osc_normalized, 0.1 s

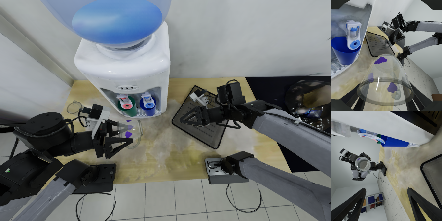R 183 -103 166, -3 92 -38, 19 -37 -91, 91. L 131 115 202, 21 -93 -30, -76 -35 55, 71. Camera 48 -3 563, 42 -5 -91, -5 -100 3

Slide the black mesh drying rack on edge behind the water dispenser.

[0.042, -0.040, -0.027, -0.062, -0.032, 0.035, -1.00, 0.002, 0.039, -0.017, 0.055, 0.016, 0.034, 0.01]
